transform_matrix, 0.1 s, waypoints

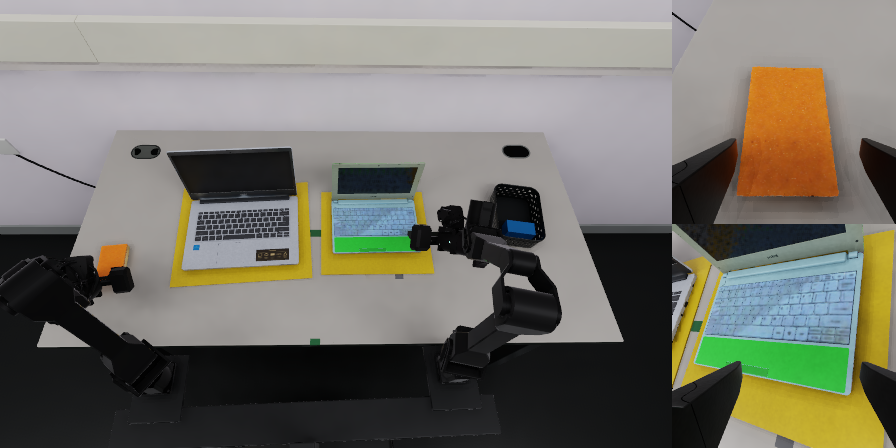R 336 -300 112, 55 46 -70, 19 -88 -43, 80. L 269 541 49, 74 7 -67, 11 -99 2, 80. Camera -143 -39 1000, 50 -3 -86, -2 -100 2
right matrix: 0.811 0.189 0.554 0.336 -0.107 -0.883 0.457 -0.300 0.576 -0.430 -0.696 0.112; gripper: 0.080
left matrix: 0.665 0.106 0.739 0.269 0.083 -0.994 0.068 0.541 0.742 0.016 -0.670 0.049; gripper: 0.080

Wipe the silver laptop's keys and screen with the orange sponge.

right matrix: 0.811 0.189 0.554 0.335 -0.107 -0.883 0.457 -0.301 0.575 -0.430 -0.696 0.112; gripper: 0.079
left matrix: 0.666 0.101 0.739 0.279 0.077 -0.995 0.067 0.546 0.742 0.012 -0.670 0.029
